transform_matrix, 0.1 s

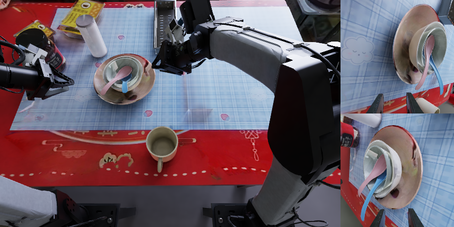R 414 21 127, 23 67 -70, 18 -74 -65, 30. L 355 289 119, 36 -53 -77, 26 -73 63, 29. Camera 36 -18 578, 44 1 -90, 0 -100 -1
right matrix: 0.958 0.177 0.226 0.414 -0.022 -0.738 0.674 0.021 0.286 -0.651 -0.704 0.127; gripper: 0.030
left matrix: 0.896 0.262 0.358 0.355 0.426 -0.733 -0.530 0.289 0.124 0.628 -0.769 0.119; gripper: 0.029

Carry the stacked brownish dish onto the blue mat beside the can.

right matrix: 0.953 0.181 0.243 0.413 -0.030 -0.743 0.668 0.011 0.301 -0.644 -0.703 0.130
left matrix: 0.894 0.203 0.399 0.356 0.408 -0.738 -0.538 0.289 0.185 0.643 -0.743 0.138; gripper: 0.030
